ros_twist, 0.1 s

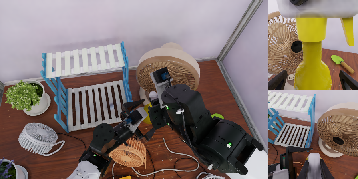R 394 -101 324, 78 19 -60, 24 -97 0, 18. L 396 -95 218, 43 -90 1, -89 -43 -12, 92. Camera 161 12 807, 49 -10 -86, -19 -98 1

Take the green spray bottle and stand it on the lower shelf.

right_twist: {linear: {x: 0.000, y: 0.000, z: 0.000}, angular: {x: 0.00, y: 0.00, z: 0.00}}
right_gripper: {position: 0.000}
left_twist: {linear: {x: 0.000, y: 0.000, z: 0.000}, angular: {x: 0.00, y: 0.00, z: 0.00}}
left_gripper: {position: 0.093}
